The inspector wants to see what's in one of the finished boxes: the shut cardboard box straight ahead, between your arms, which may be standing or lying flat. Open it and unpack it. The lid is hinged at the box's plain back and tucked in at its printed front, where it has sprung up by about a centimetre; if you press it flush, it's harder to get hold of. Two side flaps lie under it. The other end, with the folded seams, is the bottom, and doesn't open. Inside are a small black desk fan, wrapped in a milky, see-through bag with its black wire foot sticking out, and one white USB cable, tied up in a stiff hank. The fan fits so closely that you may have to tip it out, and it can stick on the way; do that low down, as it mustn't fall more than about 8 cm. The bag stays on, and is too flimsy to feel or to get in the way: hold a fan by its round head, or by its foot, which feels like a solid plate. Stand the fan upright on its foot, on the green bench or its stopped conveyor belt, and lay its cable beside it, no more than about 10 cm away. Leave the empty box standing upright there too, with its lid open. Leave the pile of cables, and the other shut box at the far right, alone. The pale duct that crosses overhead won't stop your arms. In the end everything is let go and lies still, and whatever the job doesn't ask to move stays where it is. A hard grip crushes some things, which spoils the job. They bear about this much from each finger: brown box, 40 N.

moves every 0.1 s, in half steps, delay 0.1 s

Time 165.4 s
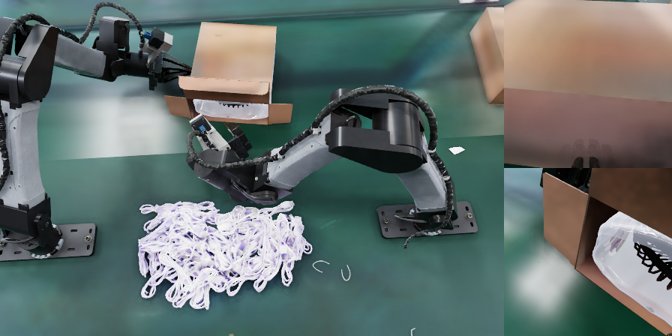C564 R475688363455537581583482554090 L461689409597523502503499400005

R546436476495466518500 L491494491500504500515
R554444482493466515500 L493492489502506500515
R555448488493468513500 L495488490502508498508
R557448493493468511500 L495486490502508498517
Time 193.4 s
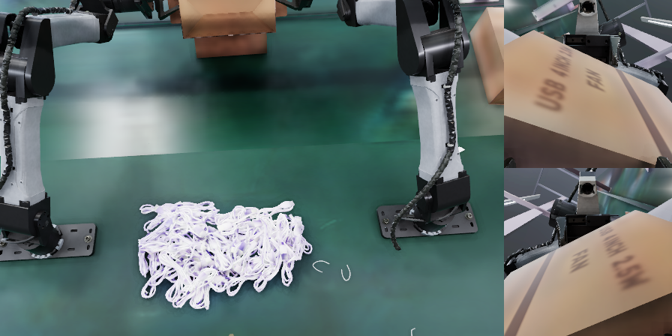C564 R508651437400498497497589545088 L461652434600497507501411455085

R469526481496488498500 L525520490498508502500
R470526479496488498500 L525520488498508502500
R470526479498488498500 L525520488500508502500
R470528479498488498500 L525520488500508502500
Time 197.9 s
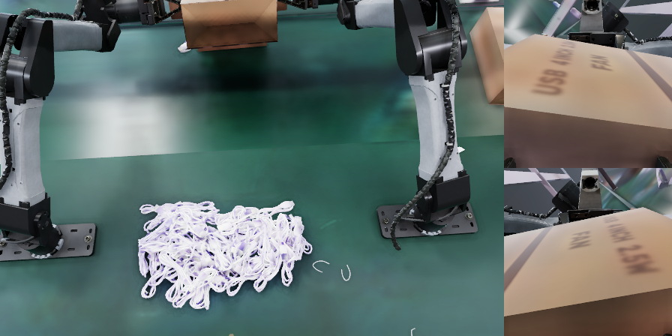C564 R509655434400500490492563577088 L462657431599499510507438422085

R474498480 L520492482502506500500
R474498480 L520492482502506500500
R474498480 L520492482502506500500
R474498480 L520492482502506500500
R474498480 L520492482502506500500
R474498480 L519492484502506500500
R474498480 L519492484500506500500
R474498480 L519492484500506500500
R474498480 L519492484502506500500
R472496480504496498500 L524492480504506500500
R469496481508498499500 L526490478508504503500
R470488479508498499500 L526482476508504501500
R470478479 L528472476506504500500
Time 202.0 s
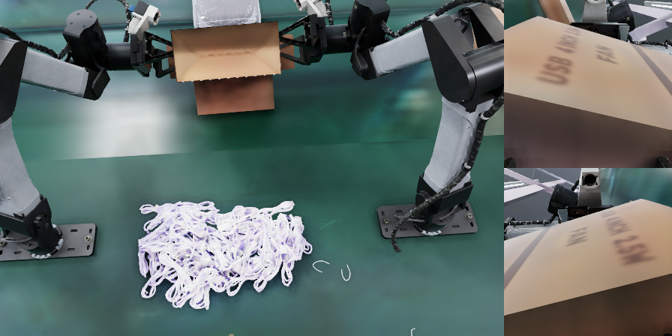C564 R511654396400502492498591541088 L463657394600502503503409459085

R482490478508502501500 L511476485510496497500
R484490479508502501500 L511476485512496497500
R484492479508502501500 L511480487512496499500
R483498485506502500500 L513486493510496499500
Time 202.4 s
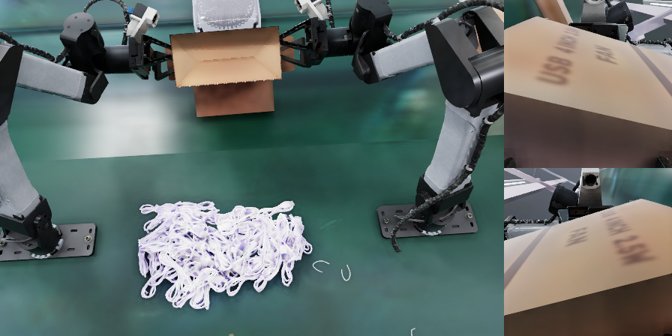C564 R511653393400501492498590543088 L463655391600501503502410457085

R483502491 L512488499508496499500
R482504497 L512492503506496499500
R482504497 L510492503506496499500
R482504497 L510492503506496499500
R482504497 L510492503506496499500
R482504497 L510492503506496499500
R482504497 L512492503506496499500
R482504495 L512492503506496499500
R482504497 L510492503506496499500
R482504497 L510492503506496499500
R482504497 L512492503506496499500
R482504497 L512492503506496499500
R485494483512502501500 L512482497516496499500
R489482467524502504500 L513474491526496498500
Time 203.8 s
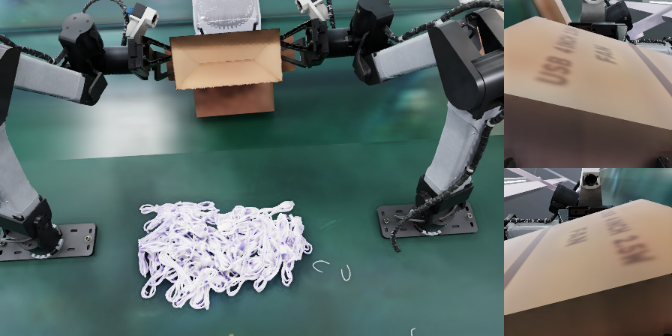C564 R511652392400501492498589545088 L464655390600501503502410456085

R489472463538502505500 L513460487540496497500
R487464467548500506500 L511452489550494498500
R484474473554498506500 L509462491558494499500
R484488475558498505500 L509476489560496501500
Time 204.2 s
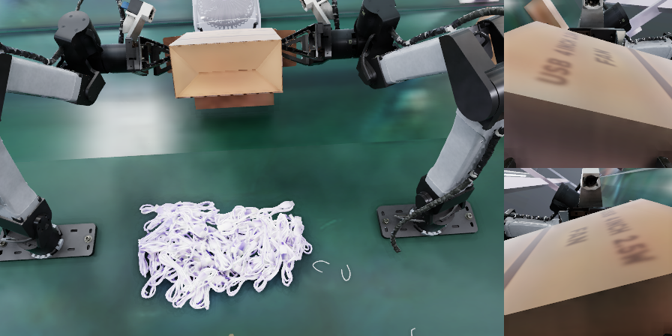C564 R511647389400500495497581559088 L464650388600500504502419441085

R486502475558496505500 L511492487560500501500
R486506477558496505500 L511496487560500501500
R486504477560496505500 L511494489562500501500
R486502479562496505500 L511488487564500501500
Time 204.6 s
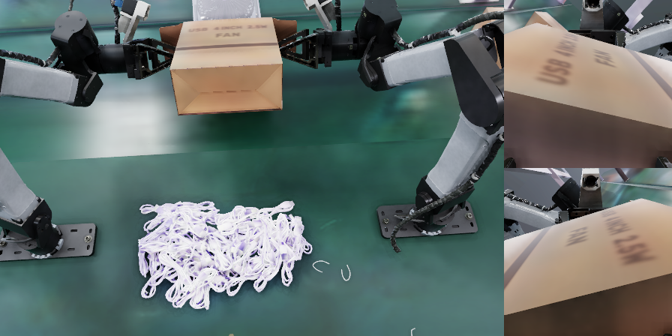C564 R511647387400500494496563577088 L464649386600500504503437423085

R488498479564496507500 L511484489566500499500
R488498479564496507500 L511482489566500499500
R488500479564496507500 L511486487566502499500
R486500479564496507500 L509484485568502500500
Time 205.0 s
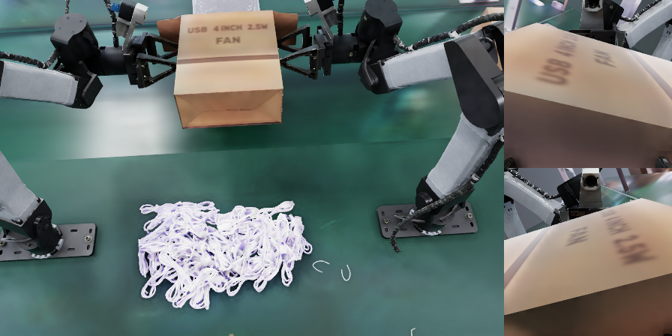C564 R512648385400501494495537593088 L464649385600500505505463407085

R486498481566496507500 L509484485568502500500
R488500481566496507500 L509486483568502500500
R488502481566496505500 L511488483568502500500
R488506481564496505500 L511492483568504500500
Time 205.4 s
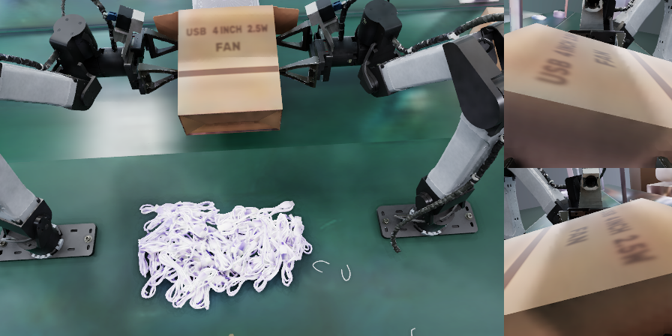C564 R511649384400500494494513599088 L464649384600500506506487401085

R488508481564496505500 L511494483568504500500
R488512481564496507500 L511496483566504499500
R487514483564496507500 L511500483566504499500
R487514483564496507500 L511500483568504500500
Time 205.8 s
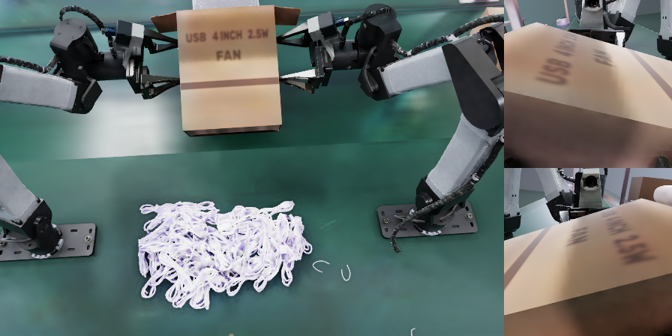C564 R512650383400501494494484599088 L464650383600500506506515401085

R487516485564496505500 L509504483566504501500
R487520487562496505500 L509506483566504501500
R487524487562496505500 L509510483564504501500
R487524489562496505500 L510510481564504501500
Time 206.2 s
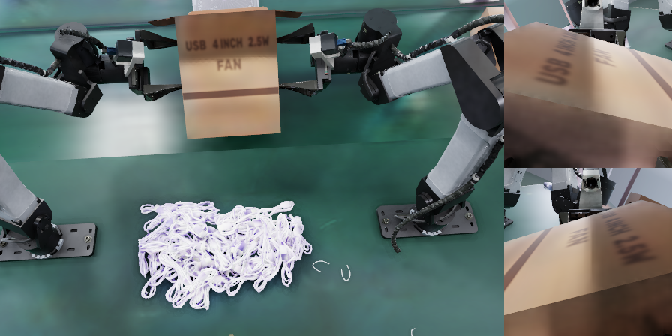C564 R512651382400501494494453588088 L464651382600500506506547412085

R487526489562496505500 L510514481564504503500
R487526489560496505500 L509516483562506503500
R489526489560496505500 L509518483562506503500
R489528489560496505500 L510518481562506503500
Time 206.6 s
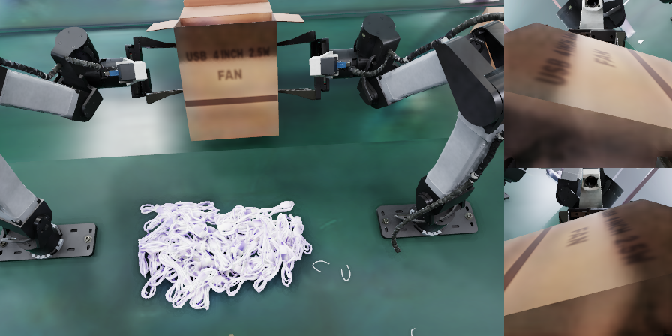C564 R512654381400501494495432573088 L464652380600500507505568427085

R489530491560496505500 L509524483562506503500
R489530493558498503500 L509526485560506505500
R488530495558498503500 L509528487560506505500
R488532495556498503500 L511532487558506505500
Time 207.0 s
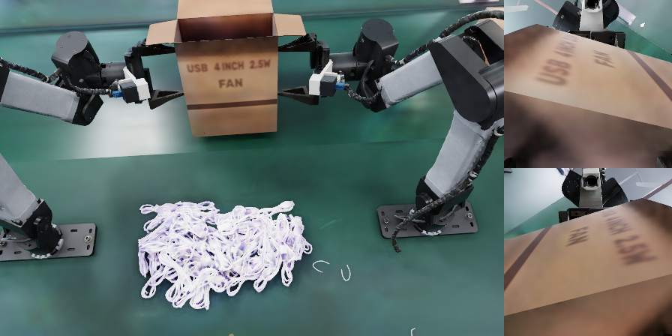C564 R512656381400501494496413550088 L464653379600500507504586450085

R488530495544498502500 L509532489546506504500
R488528495530498500500 L511528489532506503500
R488530495516498499500 L511532491518506501500
R488534495508498499500 L509536491508506503500
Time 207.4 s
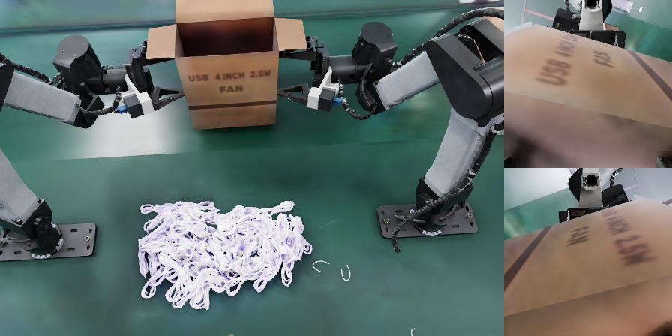C564 R512658381400501494497405530088 L464655379600500507502596471085

R488534495 L509536491502506502500
R488532495 L509534491500506502500
R488532495 L509536491498506502500
R488532495496498498500 L509536491496506502500
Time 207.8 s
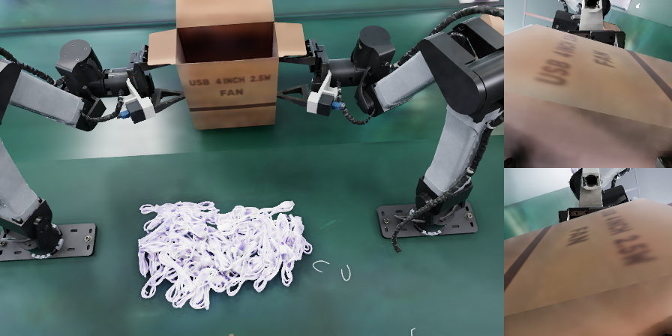C564 R512660381400501494497403526088 L464658379600500507502597474085

R490532495494498498500 L509534491496506504500
R491530493494498498500 L509534491494506503500
R489526493494498498500 L509530491494506503500
R491524493494498498500 L509528491494506503500
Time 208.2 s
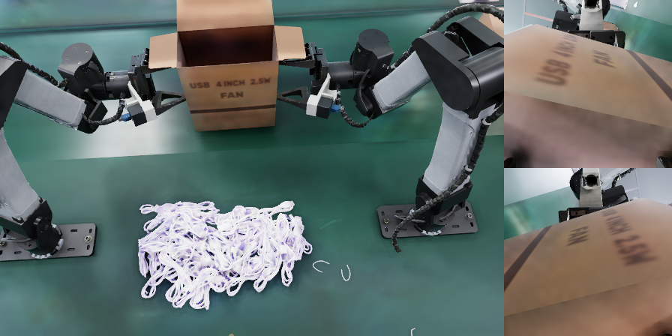C564 R512662381400501494498403526088 L464660379600500507502597475085

R489522493494496498500 L509524491494506503500
R489522493492496497500 L509524491494506503500
R489520493492496497500 L509524491494506503500
R489520493492496497500 L509524491494506501500
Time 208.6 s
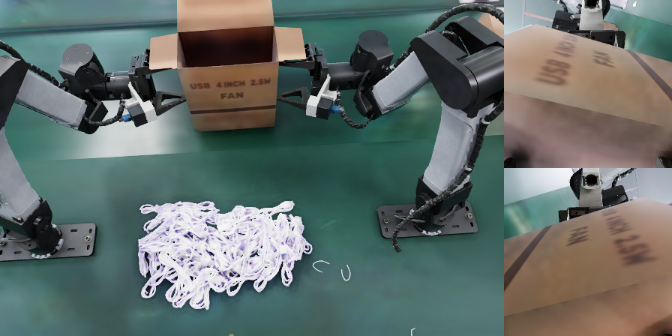C564 R512663381400501494498403525088 L464660379600500507502597475085

R489520493492496497500 L509524491492506501500
R489520493492496497500 L509524491494506501500
R491518493492496497500 L509520491494506503500
R491516493494496498500 L509520491494506503500
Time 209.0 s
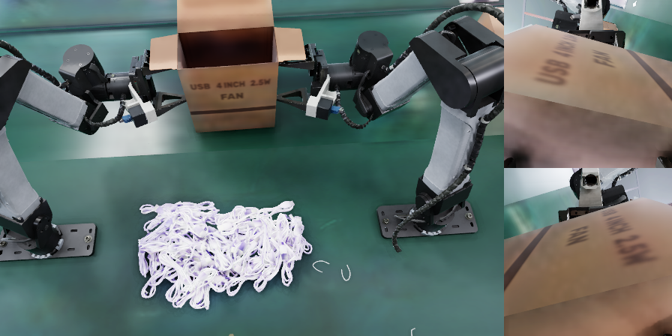C564 R512663381400501494498403526088 L464660379600500508502597475085

R489516493494496498500 L509520491494506503500
R489516493494496498500 L509520491494506503500
R489516493494496498500 L509520491494506503500
R491516493494496498500 L509520491494506503500
R491516493494496498500 L509520491494506503500
R489516493494496498500 L509520491492506503500
R489516493492496497500 L509520491492506503500
R489516493492496497500 L509520491492506503500
R491522493496498498500 L509526491496506504500
R489528493 L509532491498506504500
R489534493 L509538491496506504500
R489538493 L509542491496506504500
R491538493 L509542491494506501500
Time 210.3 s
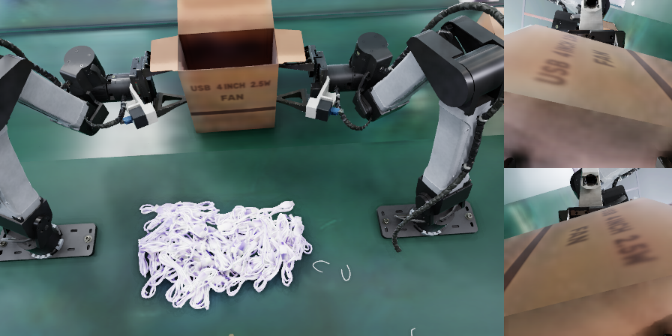C564 R512665381400501494498403525088 L464662379600500508502597476085

R491536493 L507540491494506501500
R491530493 L507534491494506501500
R491530493 L507534491492506503500
R491530493496496498500 L507536493490504505500
